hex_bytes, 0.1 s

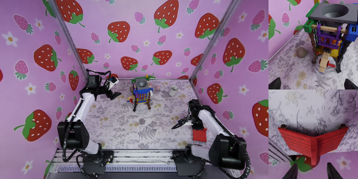R 448 782 300, 39 92 -5, 13 0 99, 44. L -132 615 519, 71 49 51, 50 15 -85, 94. Camera 882, -1 77 64, 100 1 0

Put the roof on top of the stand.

8008088277FB8077FB88A800800800800800800002
